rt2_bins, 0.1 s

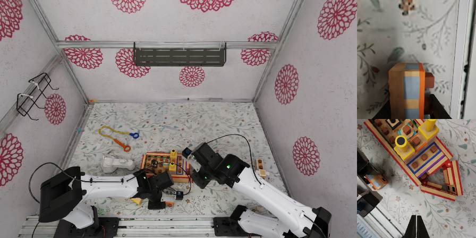R 162 -129 173, 30 32 -90, 73 -68 0, 3. L 99 16 18, -1 -26 -97, -100 3 0, 43. Camera -130 -65 890, 63 1 -77, 0 -100 -1

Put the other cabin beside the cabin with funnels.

0 128 128 128 128 128 128 247 128 128 131 128 128 128 255
